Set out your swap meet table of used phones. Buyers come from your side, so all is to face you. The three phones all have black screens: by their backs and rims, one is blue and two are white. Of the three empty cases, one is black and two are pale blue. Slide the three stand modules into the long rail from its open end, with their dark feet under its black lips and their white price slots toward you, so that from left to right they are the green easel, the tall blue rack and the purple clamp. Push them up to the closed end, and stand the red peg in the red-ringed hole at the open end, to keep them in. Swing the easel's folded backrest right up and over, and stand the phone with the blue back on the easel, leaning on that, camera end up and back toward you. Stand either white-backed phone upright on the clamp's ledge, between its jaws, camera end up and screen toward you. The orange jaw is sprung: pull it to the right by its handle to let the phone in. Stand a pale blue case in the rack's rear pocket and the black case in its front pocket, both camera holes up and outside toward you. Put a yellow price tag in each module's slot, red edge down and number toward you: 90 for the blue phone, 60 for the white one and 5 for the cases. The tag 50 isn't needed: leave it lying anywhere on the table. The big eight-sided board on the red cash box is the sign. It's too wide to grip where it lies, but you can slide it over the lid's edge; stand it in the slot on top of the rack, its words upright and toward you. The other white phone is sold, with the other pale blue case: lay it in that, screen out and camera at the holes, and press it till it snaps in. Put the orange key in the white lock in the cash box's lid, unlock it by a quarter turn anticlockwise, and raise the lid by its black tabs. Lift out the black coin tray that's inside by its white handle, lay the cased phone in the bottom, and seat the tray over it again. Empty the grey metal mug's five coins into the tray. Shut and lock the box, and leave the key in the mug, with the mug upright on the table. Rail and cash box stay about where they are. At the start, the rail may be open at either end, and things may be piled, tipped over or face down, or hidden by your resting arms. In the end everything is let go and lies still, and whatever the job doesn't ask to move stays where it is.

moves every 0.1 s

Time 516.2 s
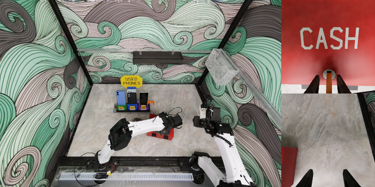C550 R597682343508582557599500486049 L535701332502597525598503481031

L501495499
L500495499
L500496499
L500498500
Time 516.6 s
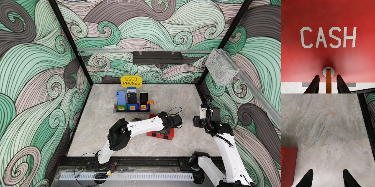C550 R597682343508582557599500486049 L535699332504597525598501480031

hold
hold
hold
L500501500500500500495
L500501500500500500495
